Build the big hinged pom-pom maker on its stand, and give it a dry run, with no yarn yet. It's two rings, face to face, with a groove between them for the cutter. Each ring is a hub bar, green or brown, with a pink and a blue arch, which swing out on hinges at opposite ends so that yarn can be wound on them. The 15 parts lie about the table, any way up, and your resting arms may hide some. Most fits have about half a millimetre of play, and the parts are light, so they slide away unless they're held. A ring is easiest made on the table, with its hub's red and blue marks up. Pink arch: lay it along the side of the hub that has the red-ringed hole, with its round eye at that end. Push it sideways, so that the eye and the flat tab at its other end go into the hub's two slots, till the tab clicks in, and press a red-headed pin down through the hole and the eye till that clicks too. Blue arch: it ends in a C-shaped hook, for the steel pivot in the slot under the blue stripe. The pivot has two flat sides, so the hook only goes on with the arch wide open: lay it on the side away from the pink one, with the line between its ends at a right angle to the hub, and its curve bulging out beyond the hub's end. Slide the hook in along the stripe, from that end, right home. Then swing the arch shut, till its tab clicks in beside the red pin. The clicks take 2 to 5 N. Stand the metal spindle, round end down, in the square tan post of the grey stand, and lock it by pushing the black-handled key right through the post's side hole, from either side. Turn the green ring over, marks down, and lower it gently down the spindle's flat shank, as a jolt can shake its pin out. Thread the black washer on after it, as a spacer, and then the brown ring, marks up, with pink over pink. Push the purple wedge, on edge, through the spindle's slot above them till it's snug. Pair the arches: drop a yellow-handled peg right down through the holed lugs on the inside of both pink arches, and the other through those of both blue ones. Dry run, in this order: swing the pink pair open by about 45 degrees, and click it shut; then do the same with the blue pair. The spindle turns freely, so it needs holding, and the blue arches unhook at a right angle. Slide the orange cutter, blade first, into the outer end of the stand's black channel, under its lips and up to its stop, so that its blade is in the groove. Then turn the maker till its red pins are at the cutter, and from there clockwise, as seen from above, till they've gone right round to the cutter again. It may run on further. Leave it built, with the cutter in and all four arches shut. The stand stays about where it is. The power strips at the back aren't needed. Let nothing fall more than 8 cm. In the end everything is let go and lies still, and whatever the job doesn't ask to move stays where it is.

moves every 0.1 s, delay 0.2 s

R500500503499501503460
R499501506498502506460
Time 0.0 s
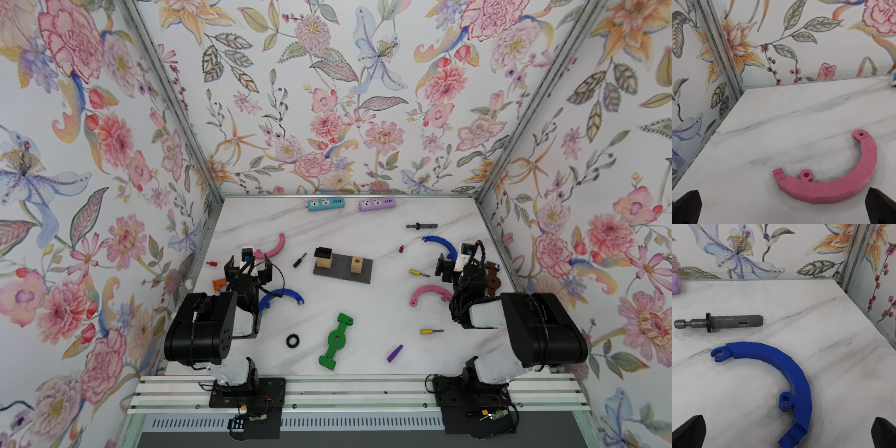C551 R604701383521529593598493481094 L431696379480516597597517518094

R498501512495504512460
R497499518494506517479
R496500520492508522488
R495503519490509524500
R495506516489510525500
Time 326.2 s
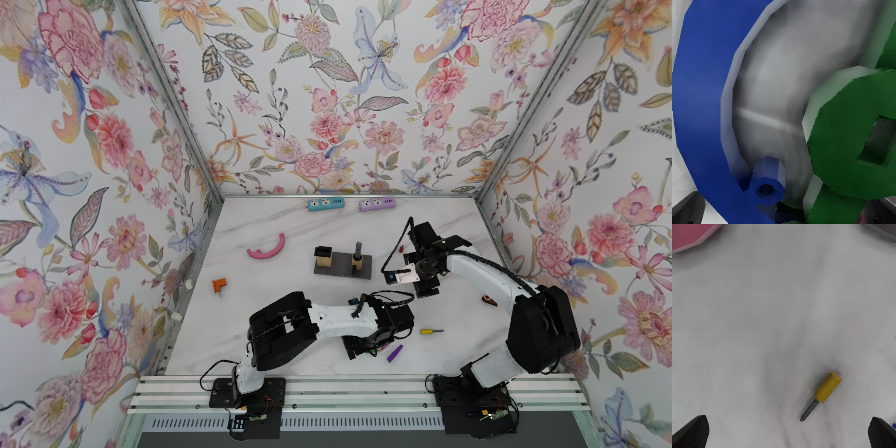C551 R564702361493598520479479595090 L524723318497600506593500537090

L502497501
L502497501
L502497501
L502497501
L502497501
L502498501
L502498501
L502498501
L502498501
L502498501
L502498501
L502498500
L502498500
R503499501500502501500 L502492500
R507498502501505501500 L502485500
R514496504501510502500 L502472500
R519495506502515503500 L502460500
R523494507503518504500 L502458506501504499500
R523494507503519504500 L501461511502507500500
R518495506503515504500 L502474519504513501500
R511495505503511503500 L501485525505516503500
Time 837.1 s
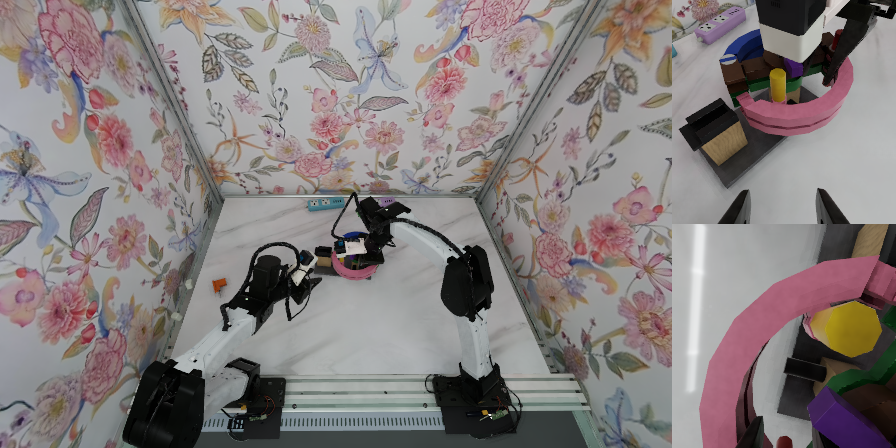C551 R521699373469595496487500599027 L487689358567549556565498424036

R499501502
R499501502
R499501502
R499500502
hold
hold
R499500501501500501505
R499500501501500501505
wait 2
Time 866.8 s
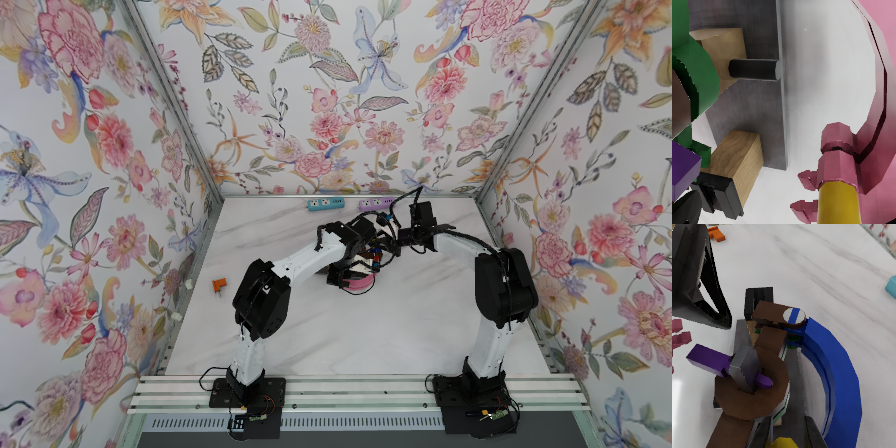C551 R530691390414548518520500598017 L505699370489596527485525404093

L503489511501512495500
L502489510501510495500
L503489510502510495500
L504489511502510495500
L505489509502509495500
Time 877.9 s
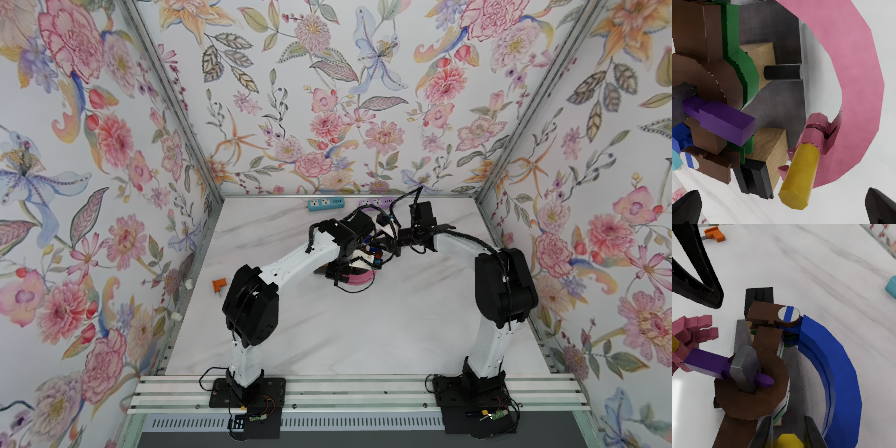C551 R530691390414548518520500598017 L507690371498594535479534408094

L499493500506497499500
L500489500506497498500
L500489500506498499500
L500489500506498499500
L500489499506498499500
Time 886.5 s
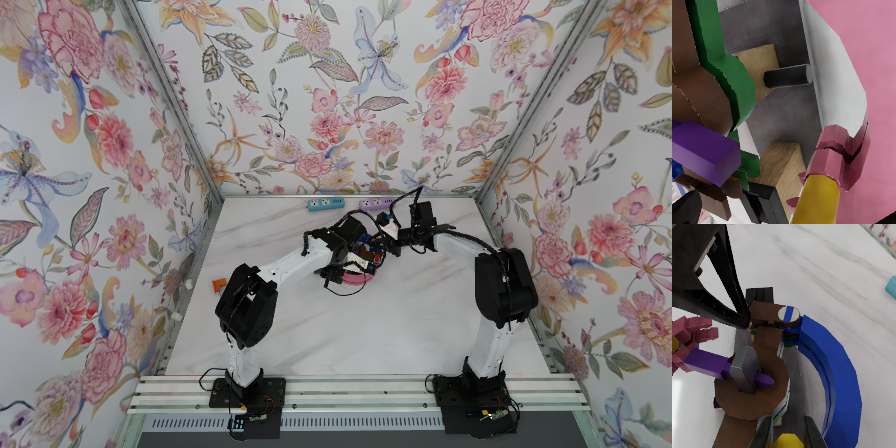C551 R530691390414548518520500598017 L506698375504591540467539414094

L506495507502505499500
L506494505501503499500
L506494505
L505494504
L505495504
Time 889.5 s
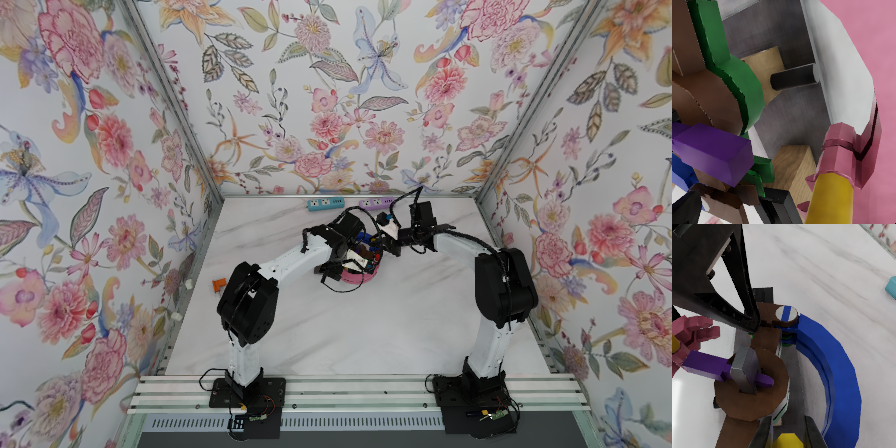C551 R530691390414548518520500598017 L506697377507592540461539417094

L502499501
L502499501
L504499501
L506498500
L507498501
L508497501501501499500
L507497504501504499500
L507497507502506498500
L507497508502507498500
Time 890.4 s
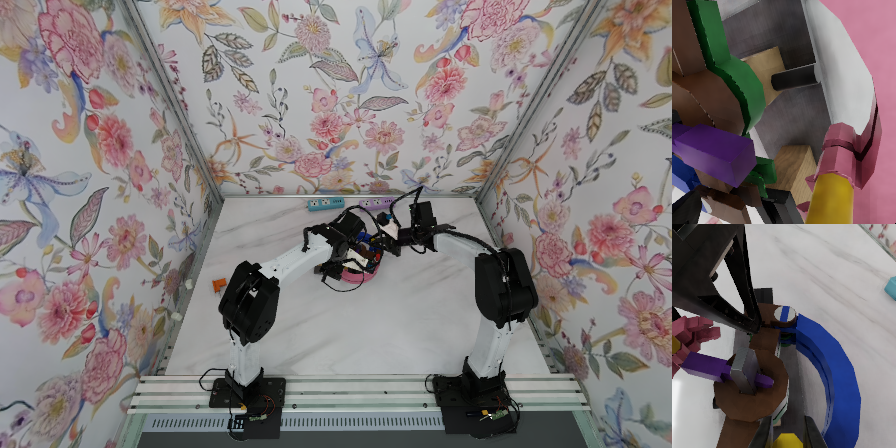C551 R530691390414548518520500598017 L506697377507592539460538417094

L508497508502508497500
L508496508502506497500
L508496506502504497500
L508497505502502497500
L508497503502501497500
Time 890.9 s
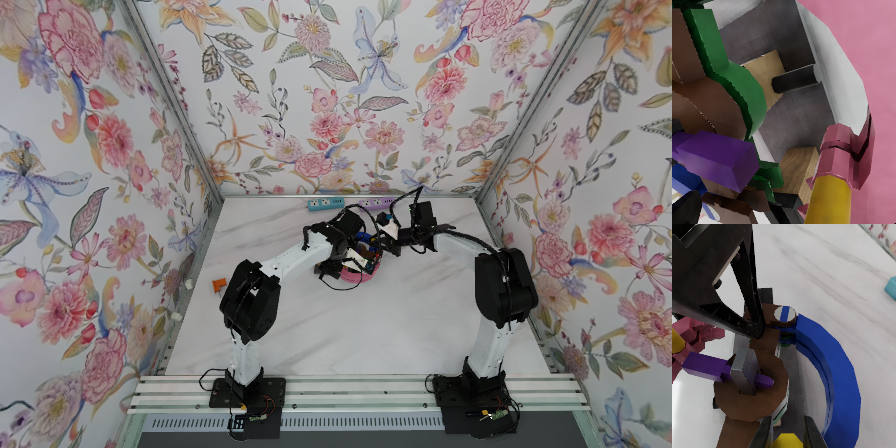C551 R530691390414548518520500598017 L507697378508592538454538419094

L507497503502501497500
L507497503502501497500
L507497503502501497500
L507497503502501496500
L507497503502501496500
L507497503501501497500
L507497503501501497500
L507497503501501496500
L507497503501500496500
L507497502501500496500
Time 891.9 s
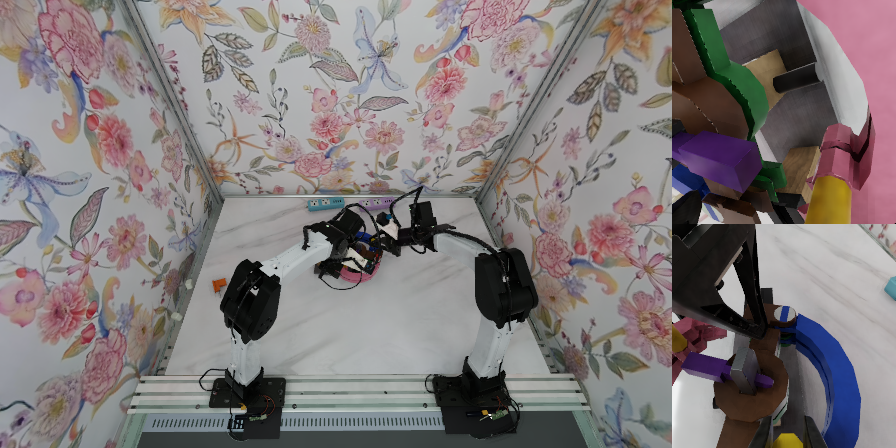C551 R530691390414548518520500598017 L507697379509592538453538420094

L507497502502500497500
L507497502502500497500
L507497503502500497500
L506497503502500497500
L506497503502500497500
L506497503502500497500
L506497504502500497500
L505497504502500497500
L505497504501500497500
L506497503502500497500
L506497503502500497500
L506497503502500497500
L505497504501500497500
L506497503501500497500
L506497503502500497500
L506497503502500497500
L506497503501500497500
L506497503502500497500
L506497503502500497500
L506497503501500497500
L505497504501500497500
L505497503502500497500
L506497503502500497500
L507497503502500497500
L506497503502500497500
L505497503501500497500
L505497504501500497500
L505497503501500497500
L506497503502500497500
L507497503502500497500
L505497505501501498500
L503497507501502499500
L503498510500503499500
L503498511500504500500
L504498511500504499500
L505498509499505499500
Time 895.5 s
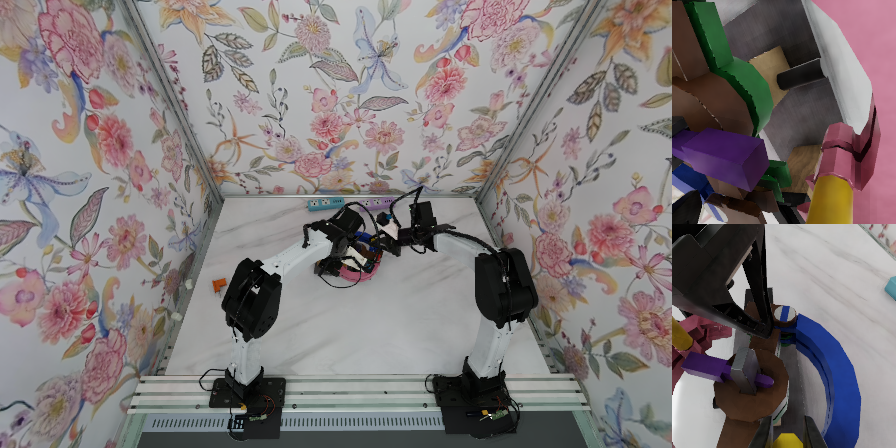C551 R530691390414548518520500598017 L507697381508592538451537421094

L505499508499505499500
L505500507499506499500
L504501503498505499500
L505502502498505499500
L505502503498504499500
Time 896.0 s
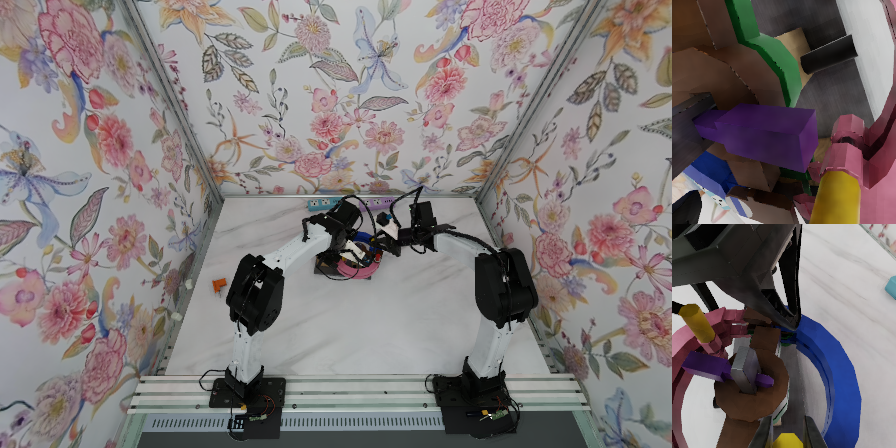C551 R530691390414548518520500598017 L506696386509592539449538423094

L505502502498504499500
L504502502498504499500
L505502501498504499500
L504502500498503499500
L504502499498502499500
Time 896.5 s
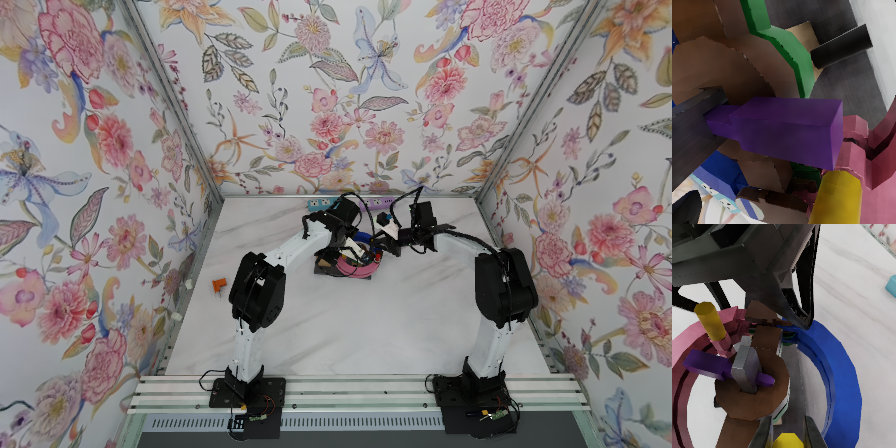C551 R531691390414548518520500598017 L507696389511591539446538425094

L504502497498502499500
L504502497498501499500
L504502497
L504502497
L504502497
L504502497
L504502497
L504502497
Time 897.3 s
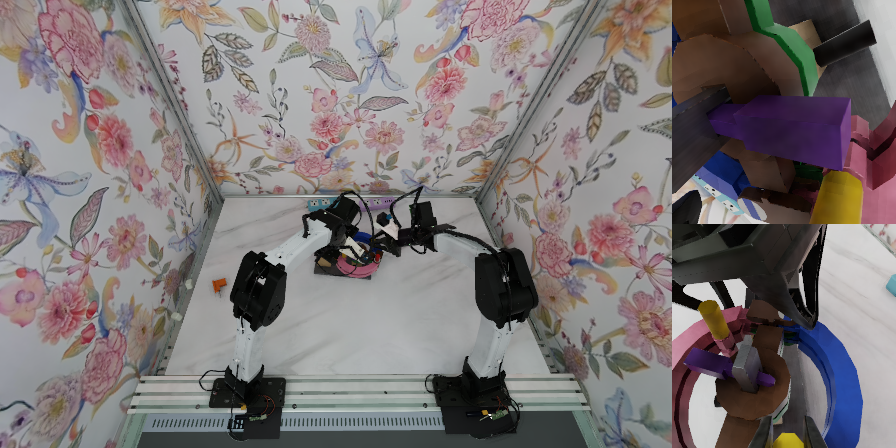C551 R531691390414548517520501598017 L507696389511592539444538426094

L504501497
L503500498
L503500498
L503500498
L503500498
L503500498
L503500498
L503500499
L502500499
L502500499
L502500499
L502500499
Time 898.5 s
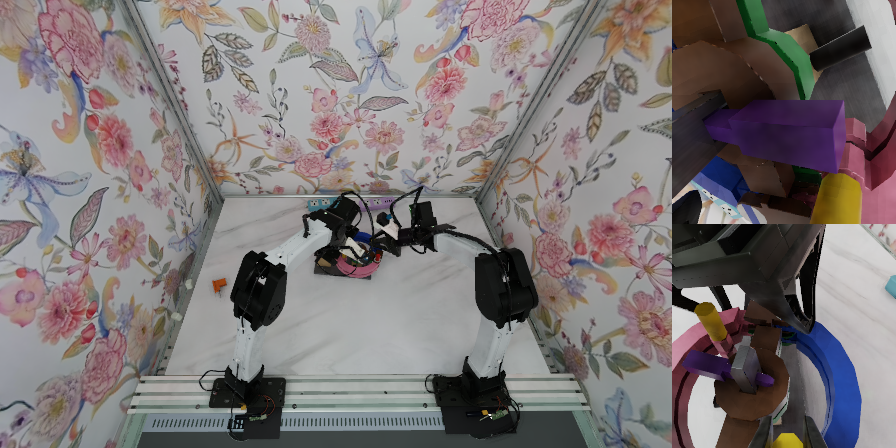C551 R531691390414548518520500598017 L507697389512592537444537426094

L502500499
R500500500500500500510 L501501497498500499500
R500500500500500500510 L500502495497499500500
R500500500500500500505 L499503493496498501500
L497504493496497502500
L496505493496497503500
L495505492495497504500
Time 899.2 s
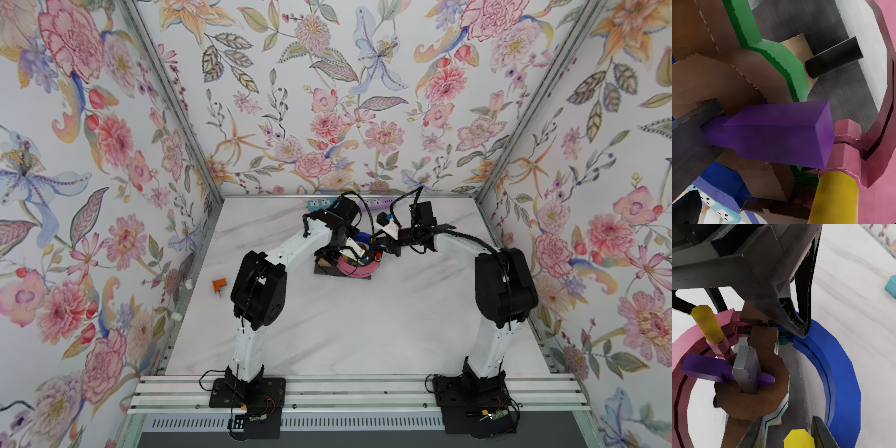C551 R531691390414548518520500598026 L508697388513593535445536425094

L493506491495497505500
L493506492495498505500
L493505493496498504500
L493504494497498504500
L493504495498498504500
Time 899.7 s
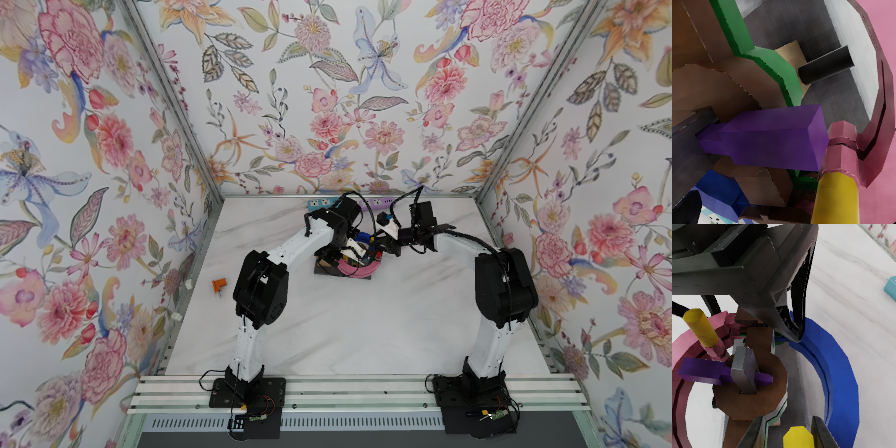C551 R531691390414548518520500598026 L508698387512594532446533422094

L493504495498499504500
L493503496499499504500
L493503496499499504500
L493503497499499504500
L493503497499499504500
L493503497499499504500
L493503497499499504500
L493503497499499504500
L493503497499499504500
L493503498499499504500
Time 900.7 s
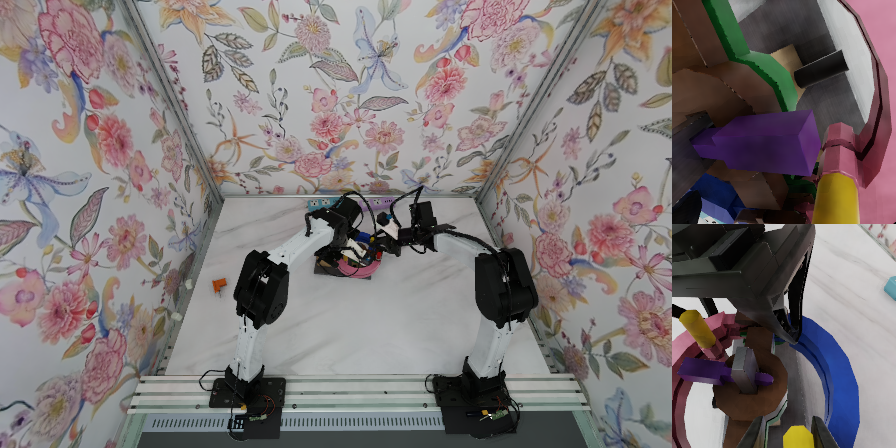C551 R531691390414548518520500598026 L508698386511595530447532422094

L493502499500499503500
L493502500500499503500
L493502500500499503500
L493501500500499503500
L493501500500499503500
L493502500500499503500
L493501500500499503500
L493501500500499503500
L493502500500499503500
L493502500500499503500
L493501500500499503500
L493501501500499503500
L493501501500499503500
L493501500500499503500
L493501500500499503500
L493502501500499503500
L493502501500499503500
L493501501500499503500
L493501501500499503500
L493502501500499503500
L493502501500499503500
L493501501501499503500
L493501501501499503500
L493501501500499503500
L493501501500499503500
L493502501500499503500
L493501501501499503500
L493501501501499503500
L493501501500499503500
L493502501500499503500
L493501501501499503500
L493501501501499503500
L493502501500499503500
L493501501500499503500
L493501501501499503500
L494500501501499503500
L495498501500499503500
L495497500500498503500
L496496500499497504500
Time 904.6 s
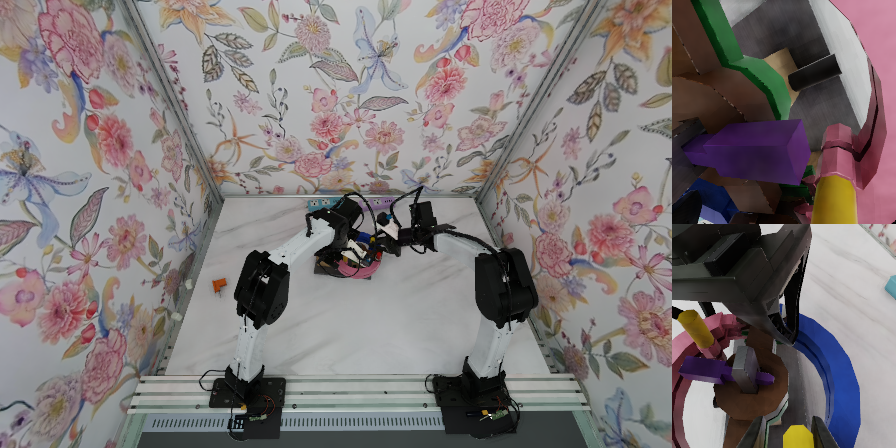C551 R531691390414548518520500598026 L508698385511595529446530421094

L496498498497494505500
L495501498494491507500
L495504496493490507500
L495504495493490507500
L496502495496493505500
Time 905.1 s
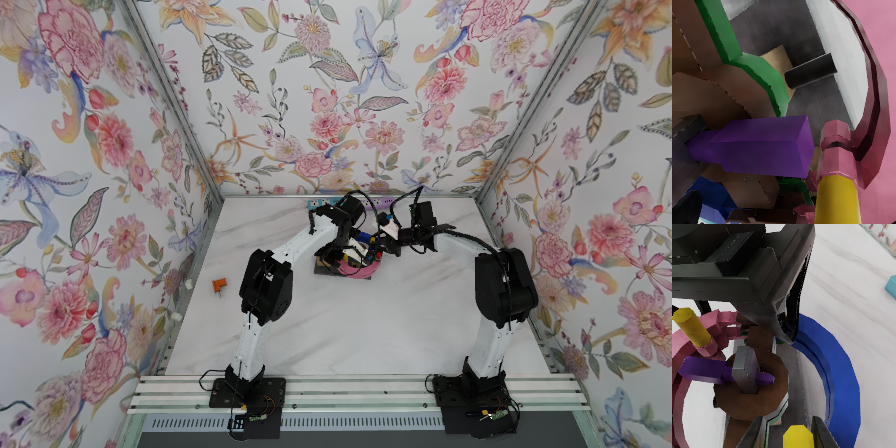C551 R531691390414548518520500598026 L508698385507596526448525418094

L496499497498495503500
L496498499500497502500
L496498501
L496498501
L496499502
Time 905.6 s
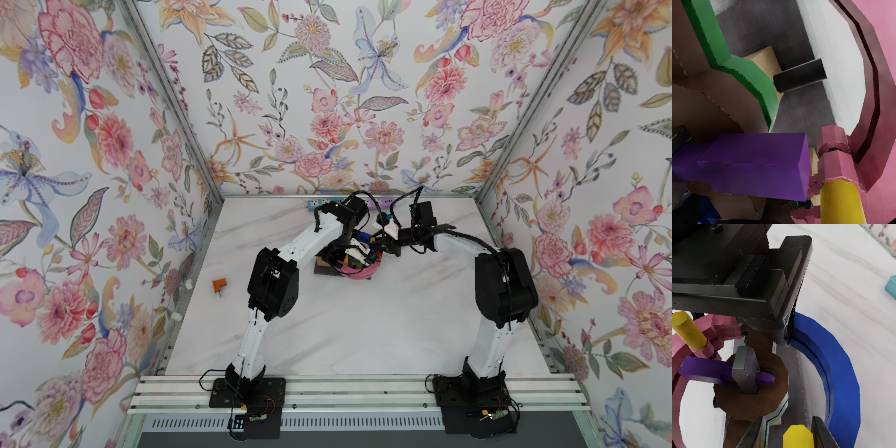C551 R531691390414548518520500598026 L508699383500598519454517413094

L496499502
L496499502
L496498502
L496499502
L496499502
L496499502
L496499502
L496499502
L496499502
L496499502
L497499502
L497499502
L497499501
L497500500
L497501500
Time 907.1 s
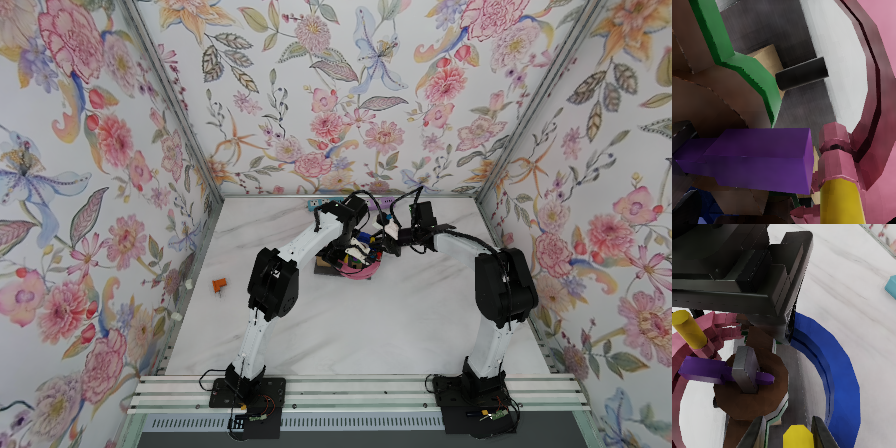C551 R531691390414548518520500598026 L508699383500598520454518413094

L497500500
L497500500
L497501500
L497503500
L497505499500498502500
L497507498499498502500
L497509497499497502500
L497509497498498502500
L497509497
L497508497
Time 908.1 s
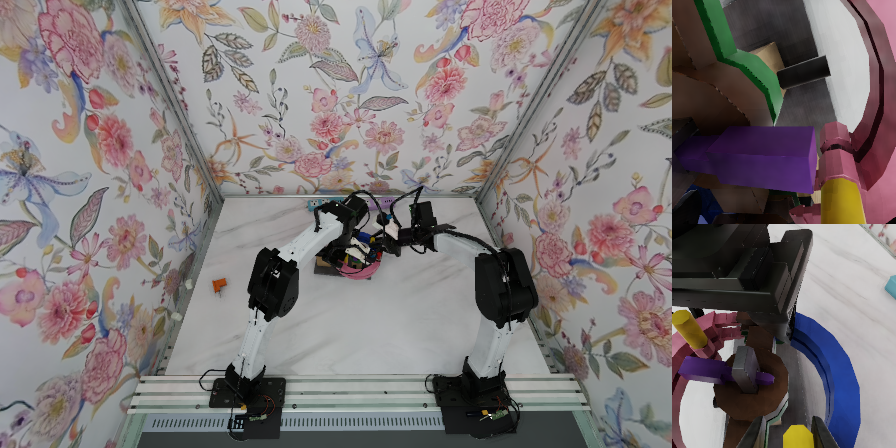C551 R531691390414548518520500598026 L507698384500598520456518412094

L497507497
L498506497
L497506497
L497506497
L497506497
L497506497
L497506497
L498506497
L497505498
L497504498
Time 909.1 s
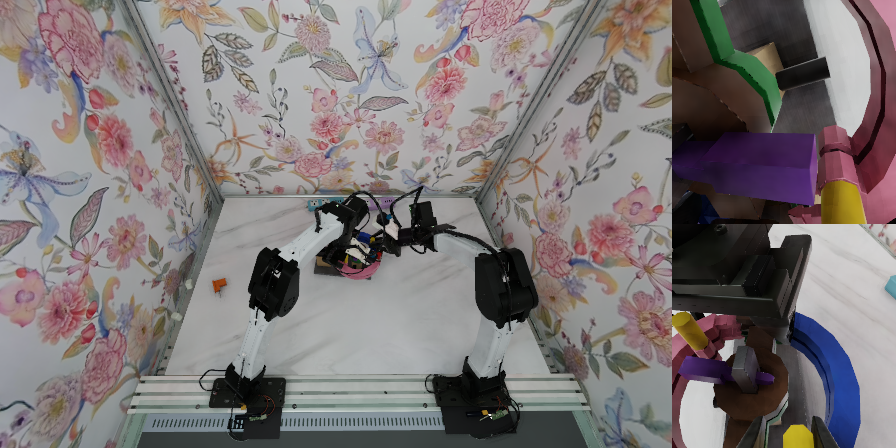C551 R531691390414548518520500598026 L507699383499598519457517412094

L496504499
L496504499
L496504499
L496504499
L496504499
L496503499
L497502499
L497502499
L497502499
L497502499
L497502499
L497502499
L497501499
L497501499
L497501499
L497501499
L497501499
L497501499
L497501499
L497501499
L497501499
L497500499
L498500500
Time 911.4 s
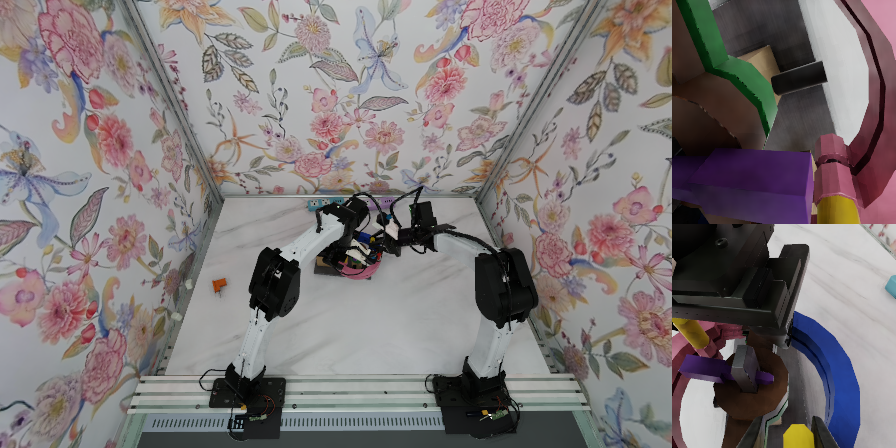C551 R531691390414548518520500598026 L507701383498598519457516411094

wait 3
L499499502
L500499503
L501499504
L502497505
L503494506502500499492
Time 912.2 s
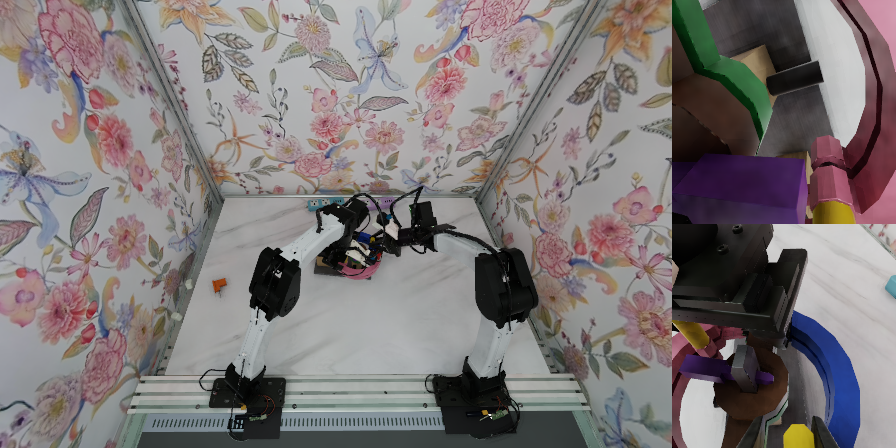C551 R531691390414548518520500598026 L507701383498598518456515411094

L504492506503500499492
L504492507503500499492
L504493507
L504493507
L503493506
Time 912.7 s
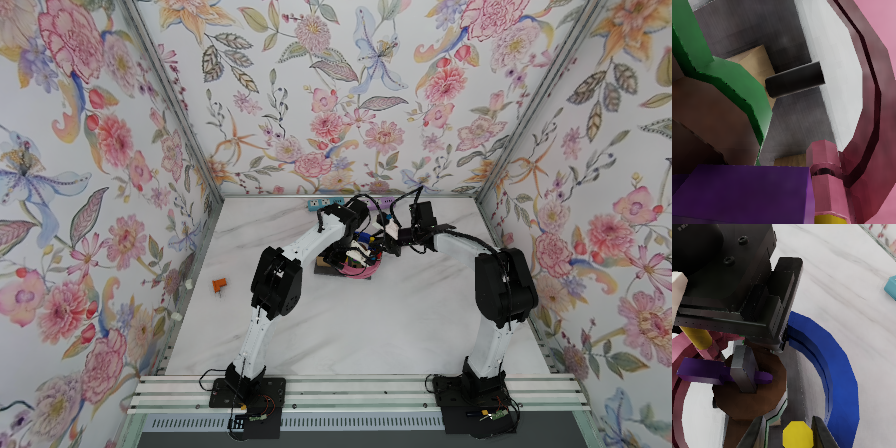C551 R531691390414548518520500598026 L507702383497598517456514411084

L503493506
L503493506
L504493506
L504493506
L503493505
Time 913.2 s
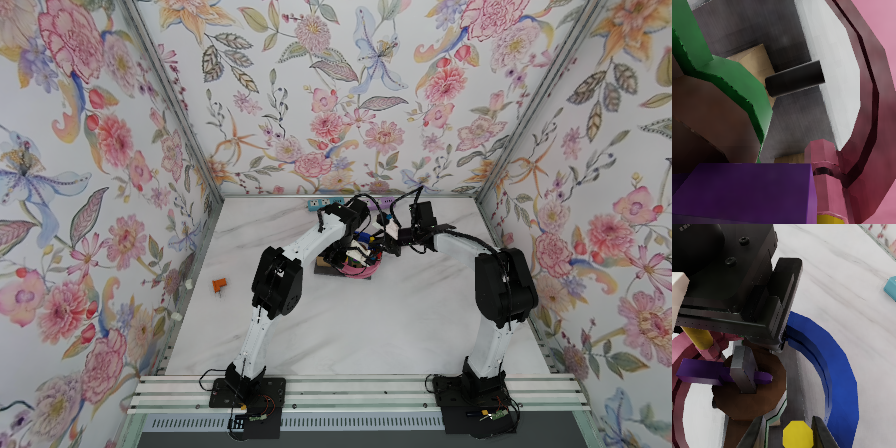C551 R531691390414548518520500598026 L507702383496599517456513411083

L503494505502500498500
L504494505502500498500
L504494505502500498500
L504494505503501498500
L504494505503500498500
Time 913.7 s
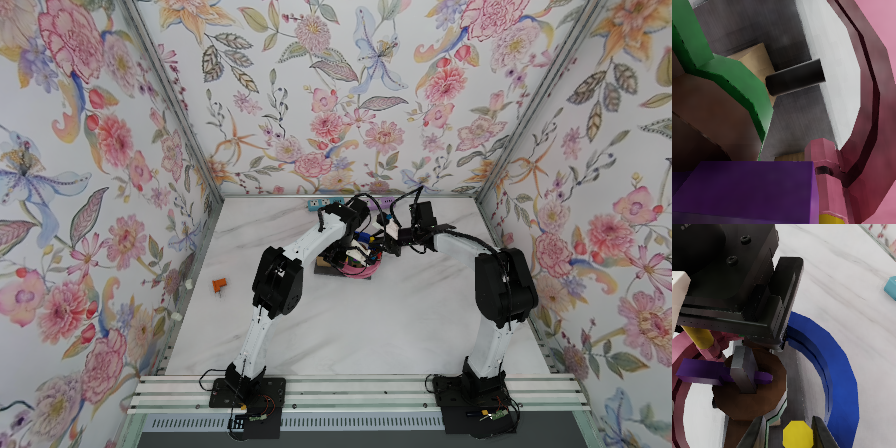C551 R531691390414548518520500598026 L507702383496599516456513411083

L504494505503500498500
L504494505503500498500
L504494505503500498500
L504494505503500498500
L503494505503500498500
L503494505503500498500
L503494505503500498500
L503494505503500498500
L503494505503500498500
L503494505502500498500
L503494505502500498500
L504495504502500498500
L504498502
L504498501
